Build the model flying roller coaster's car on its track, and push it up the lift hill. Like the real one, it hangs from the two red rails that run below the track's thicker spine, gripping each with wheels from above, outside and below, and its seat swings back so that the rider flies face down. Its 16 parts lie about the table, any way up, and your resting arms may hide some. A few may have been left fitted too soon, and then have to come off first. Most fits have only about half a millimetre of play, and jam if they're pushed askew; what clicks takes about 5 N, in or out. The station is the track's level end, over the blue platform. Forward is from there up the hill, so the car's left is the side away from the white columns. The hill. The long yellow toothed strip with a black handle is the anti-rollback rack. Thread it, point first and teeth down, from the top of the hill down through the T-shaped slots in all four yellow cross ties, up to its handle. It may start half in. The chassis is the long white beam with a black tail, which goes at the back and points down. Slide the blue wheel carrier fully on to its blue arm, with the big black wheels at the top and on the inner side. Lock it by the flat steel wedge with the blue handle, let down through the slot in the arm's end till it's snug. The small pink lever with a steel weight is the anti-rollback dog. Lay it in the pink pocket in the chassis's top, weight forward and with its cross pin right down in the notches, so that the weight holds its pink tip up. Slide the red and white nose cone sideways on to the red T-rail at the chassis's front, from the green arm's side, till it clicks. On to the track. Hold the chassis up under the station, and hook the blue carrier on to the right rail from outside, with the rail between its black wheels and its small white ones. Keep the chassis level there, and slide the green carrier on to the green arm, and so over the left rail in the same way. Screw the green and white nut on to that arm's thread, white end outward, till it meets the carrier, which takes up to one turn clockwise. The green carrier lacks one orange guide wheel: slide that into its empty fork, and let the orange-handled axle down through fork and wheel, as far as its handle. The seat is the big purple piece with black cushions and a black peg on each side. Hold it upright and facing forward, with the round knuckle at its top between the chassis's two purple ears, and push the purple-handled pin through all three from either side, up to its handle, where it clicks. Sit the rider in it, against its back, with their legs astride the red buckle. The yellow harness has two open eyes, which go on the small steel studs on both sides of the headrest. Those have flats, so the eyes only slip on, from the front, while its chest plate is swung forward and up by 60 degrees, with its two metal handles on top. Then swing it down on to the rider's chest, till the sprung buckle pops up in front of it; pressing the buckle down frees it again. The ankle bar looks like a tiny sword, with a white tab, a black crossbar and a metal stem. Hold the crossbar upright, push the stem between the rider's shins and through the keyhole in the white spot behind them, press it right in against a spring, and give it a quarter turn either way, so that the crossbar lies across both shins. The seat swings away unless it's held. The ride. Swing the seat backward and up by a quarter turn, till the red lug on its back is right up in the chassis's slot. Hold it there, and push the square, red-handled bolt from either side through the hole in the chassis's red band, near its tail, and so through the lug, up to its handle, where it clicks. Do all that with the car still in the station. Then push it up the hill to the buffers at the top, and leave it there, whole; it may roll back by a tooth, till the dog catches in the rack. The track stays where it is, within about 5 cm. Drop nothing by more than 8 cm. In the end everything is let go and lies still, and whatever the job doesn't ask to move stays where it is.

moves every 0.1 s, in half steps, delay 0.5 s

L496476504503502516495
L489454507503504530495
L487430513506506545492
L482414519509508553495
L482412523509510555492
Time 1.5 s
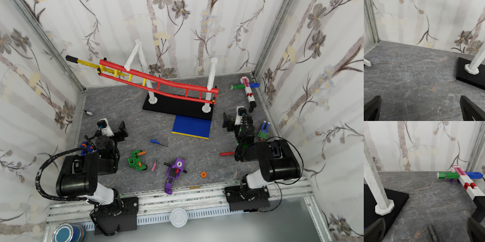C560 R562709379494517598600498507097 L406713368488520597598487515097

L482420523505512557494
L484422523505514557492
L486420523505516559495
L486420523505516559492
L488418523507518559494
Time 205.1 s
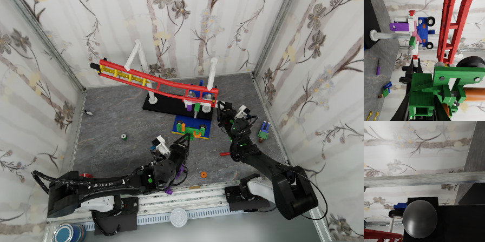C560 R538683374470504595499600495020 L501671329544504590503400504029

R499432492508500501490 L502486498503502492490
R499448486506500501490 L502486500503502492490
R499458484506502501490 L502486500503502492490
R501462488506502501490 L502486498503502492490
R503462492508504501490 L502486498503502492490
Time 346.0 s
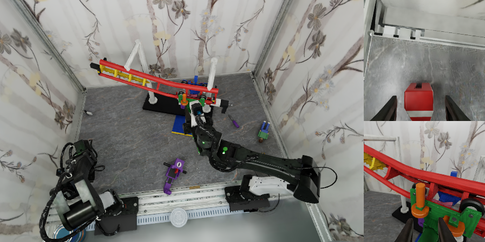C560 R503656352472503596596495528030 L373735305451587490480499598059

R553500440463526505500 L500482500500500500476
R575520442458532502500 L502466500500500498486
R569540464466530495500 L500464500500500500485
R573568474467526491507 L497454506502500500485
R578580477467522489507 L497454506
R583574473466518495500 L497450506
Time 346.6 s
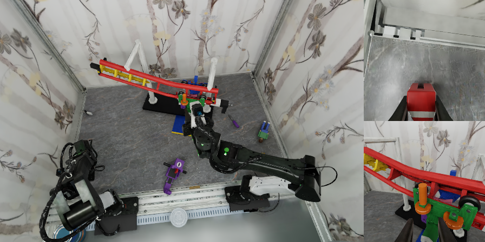C560 R504651346474509596597503526030 L373735305451587490480499598032

R584566479472514500500 L500460504
R581568487476508502500 L500472504
R577580495476504502500 L502482504
R554572499480502496500 L499484506
R542572504482498494506 L499484508
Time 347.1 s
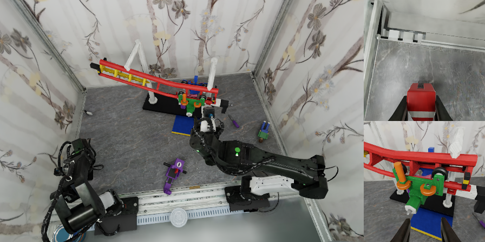C560 R514658341486528595599506512037 L373730304452587489480501598032

R537576509484492495506 L497484508
R547586514484492497500 L497482510
R529558511488490499500 L497484510
R519552514490484499500 L497484510
R518558520492480499500 L497482510
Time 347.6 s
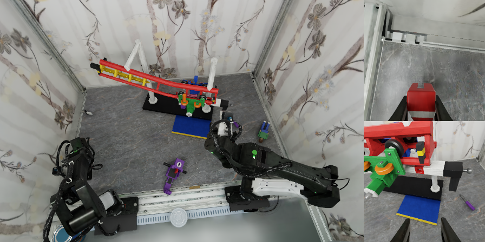C560 R530668339490540591599512506039 L373728304452587488480502598032

R532578525490480495500 L497482510
R513556517492478495500 L497482510
R504546518494474497500 L497482510
R504550526494470499500 L497482510
R523568532492474497500 L497486510
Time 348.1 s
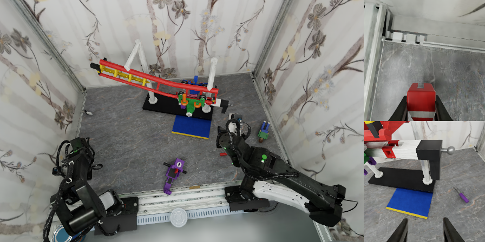C560 R541681342490547588599513504042 L373728304452587488480502598032

R508550523496472498500 L499488508
R496542522498466498500 L499488508
R500542528500464498500 L499488508
R519558536498468498500 L499488508
R510550529498470498500 L497488508
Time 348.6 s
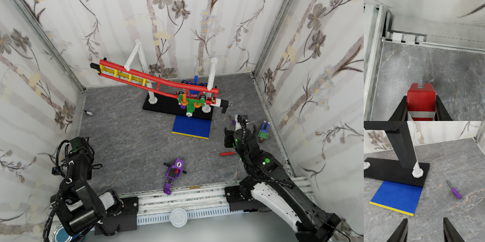C560 R552694346490553584599511505042 L373728304452587489480501598032

R504546528498466496500 L499490508
R507540535501464494500 L499494506
R522552542499466492500 L499494506
R515546531499470494500 L499494506
R513544531501468492500 L499494506
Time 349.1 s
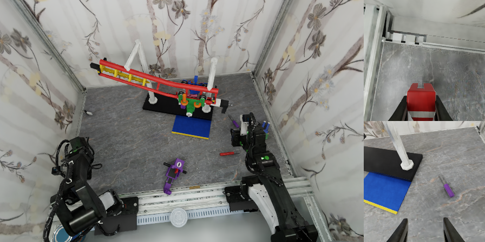C560 R560706351485559579599509512042 L373727304452587489480501598032

R519540534501468490500 L499494506
R529544539499470490500 L500494504
R523530536501474490500 L500496502
R519514536503474490500 L500496502
R517502538505476488500 L500498500
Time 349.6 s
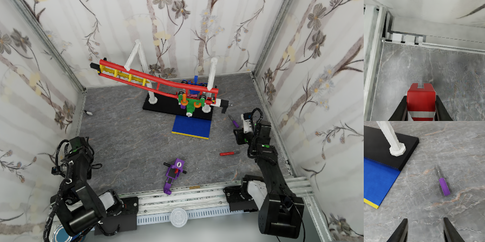C560 R565716357477566572597507524042 L373727304452587489480501598032

R517508534501480490500
R514514523499482492500
R511514515498486496500
R509514513498488498500
R507512511498488498500
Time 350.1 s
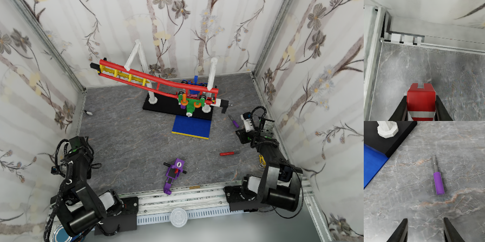C560 R571725361474572564594504533042 L373726305452587490480500598032

R505514510496490500500
R505512508496490500500
R503514506496492500500
R502512500496492502500
R498510498496494504500
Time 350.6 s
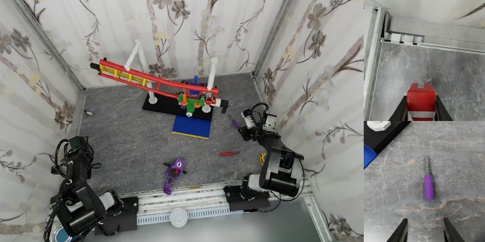C560 R575728366475575561592499540042 L373726305452587490480500598032

R498506498498496504500
R496506498498496504500
R496506498498496504500
R496506498498496504500
R496506498497496506500
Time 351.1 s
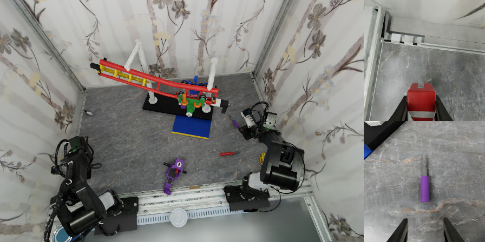C560 R576729367475576560591497542042 L373726305452587490480500598032

R496506498497496506500
R496506498497498506500
R494504497497498506500
R494502499497498506500
R494504497497498506500
R494504497497498506500
R494504497497498506500
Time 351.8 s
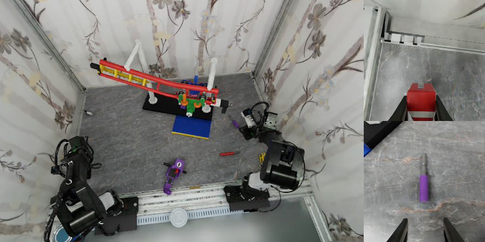C560 R577729367475576559590497543042 L373726305452587490480500598032

R494504497497498506500
R494504497497498506500
R494504497
R496502500
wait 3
R495512514510502505500
R492522525515504507500
R491530531521504510500
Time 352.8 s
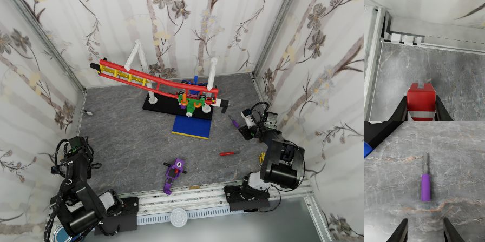C560 R576730367473577558590499543042 L373726305452587490480500598032

R488530527517504508500
R489518529516504505500
R489506529514502501500
R488502521512500501500
R489506515508500501500
R489510511
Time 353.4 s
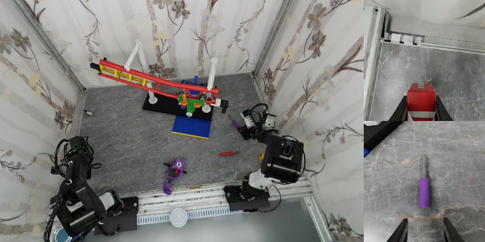C560 R576735370471573562591501542042 L373726305452587490480500598032

R487516509
R487516509
R489512507
R494506503
R496502502
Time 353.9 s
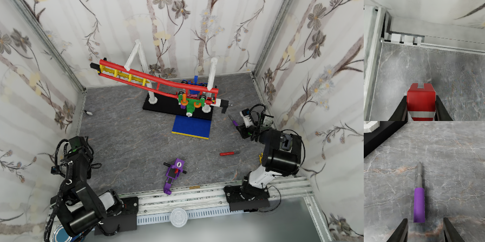C560 R575736374471569566591499541042 L373726305452587490480500598032

R496502502
R496502500
R496504500
R496504500
R496504500
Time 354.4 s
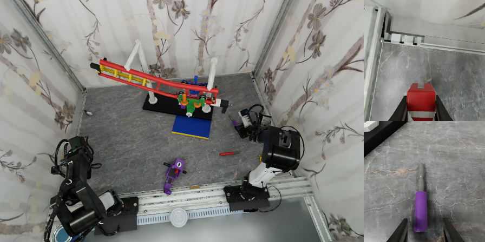C560 R574737375470569566591500541042 L373726305452587490480500598032

R496504500
R496504500
R496504498
R498506496
R501508494
R503506494
R501508494
R501508494
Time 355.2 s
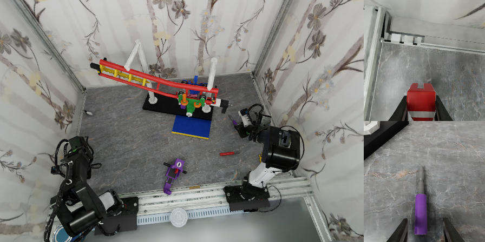C560 R574737376470568567591499542042 L373726305452587490480500598032

R501508494
R501508494
R503508494
R503508492
R503506494
R503506494
R502504496
R502504496
R502504496
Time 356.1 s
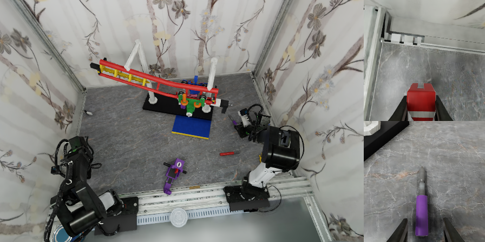C560 R573737376470568567591499541042 L373726305452587490480500598032

R502504496498502500465 L517498508501514506490
R502504496498502500465 L535496515503530510490
R500482496498500500482 L549496518503544514490
R500458496498500500492 L551500515498548518490
R500438496498500500492 L545500512496548520490
R502418502500500498492 L543498514494546522490
R503432506 L541496512494546524490
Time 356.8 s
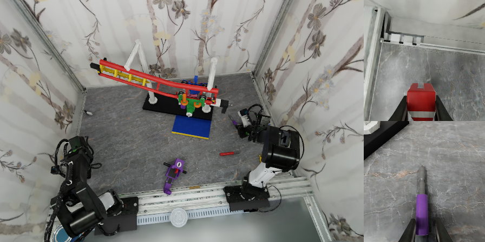C560 R573737376470568567591499541020 L374725306451587493482498598032

R502460500 L539494511494546526490
R501486494 L538494507492544525490
R500490496 L536492507492544527490
R502486502 L535490509492544527490
R502484504 L535490511491544529490
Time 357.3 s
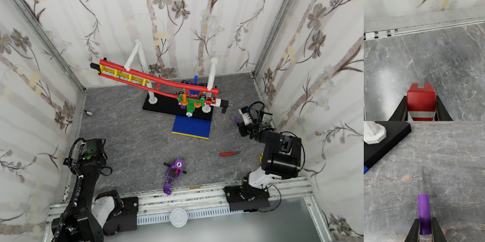C560 R574728376471567568591499541016 L386722313444581518520492598032

R501482506 L533486511491544531490
R501482506 L533486513493544532490
R501482506 L533482515495544534490
R501482506 L533480517495544534490
R501482506 L532478519497544534490
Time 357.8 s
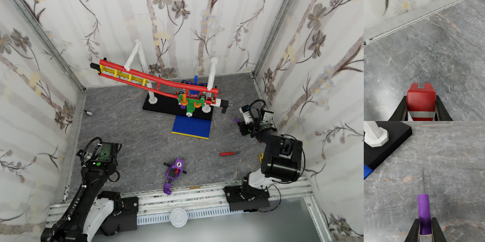C560 R573729375470569566591501541015 L397719318444574537551495586032

R501482506 L532474521499544534490
R503482508 L536468525501544534490
R501486506 L539466532503544534490
R502490504 L543462536507544535490
R502492504 L545456540509544533490
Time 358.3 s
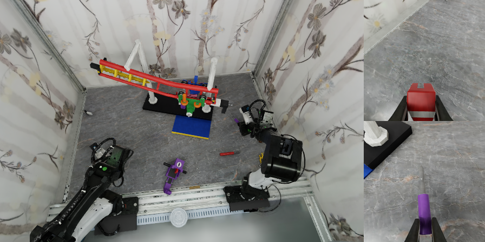C560 R573729375470570565591501541015 L405715322448568553574504567032

R502492504 L545454538511542529490
R502492504 L541454536512538527490
R502490504 L537456533514532523490
R502490504 L526466526513522515490
R502490504 L524468524513518513490
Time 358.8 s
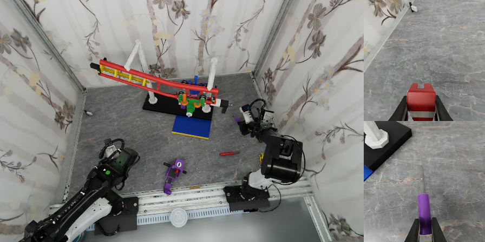C560 R573728375470569566591500541015 L415710326457560567590522539032

R502490504 L522470522511516511490
R502490504 L522474522511514509490
R502492504 L522474520511514509490
R502496504 L524474520511514507490
L524474520511514507490
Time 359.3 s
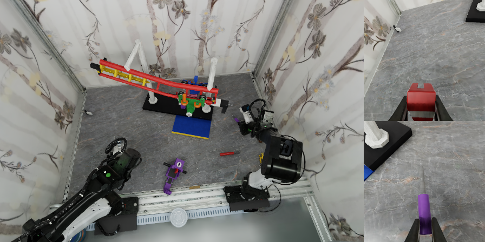C560 R573728375470569566591501541015 L420706329464554576592532521032

L522474520512512505490
L519478516512508503490
L515480513512506499490
L513484511510502497490
L509484511510500497490
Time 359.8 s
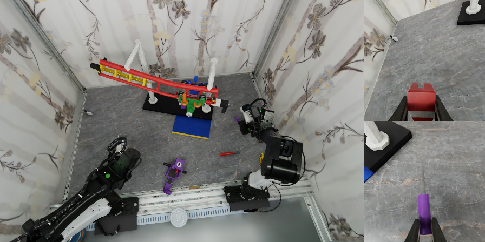C560 R573727375471569566591500541015 L422704331467551580592538513032

L509488511510500497490
L509488511510500497490
L509488511510500497490
L509488509508500497490
L507488509508500497490
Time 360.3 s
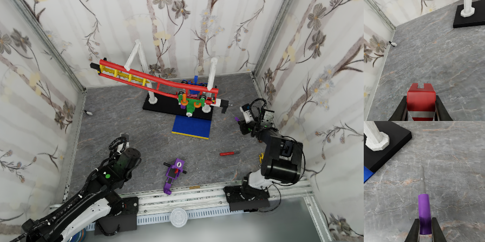C560 R573727375471569567591499541015 L424703332470549581591540510032

L507488509508500497490
L507488509508500497490
L507488509508500497490
L507488509508500497490
L507490509508500497490
L507490507508500497490
L505490507508500499490
L505492507506500499490
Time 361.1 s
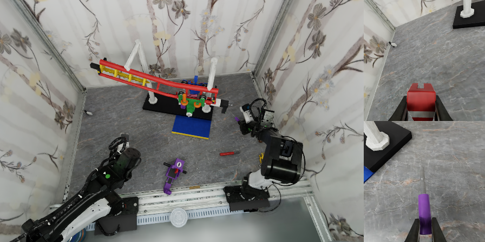C560 R573727375471569567591499541015 L424702332470549582591540510032

L505492507506500499490
L505492507506500499490
L505492507506500499490
L505492507506500499490
L505492507506500499490
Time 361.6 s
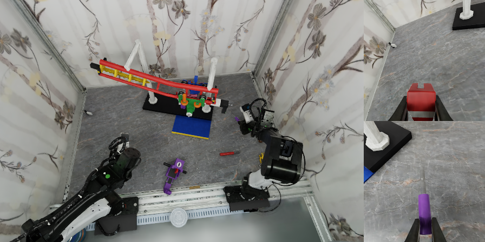C560 R573727375471569567591499541015 L424702332470549582591540509032

L505492507506498497490
L504494504506498499490
L504496502
L502498502
hold
L517488512505512507490
L534476519507526517490
L548468526510538523490
L556464529510544527490
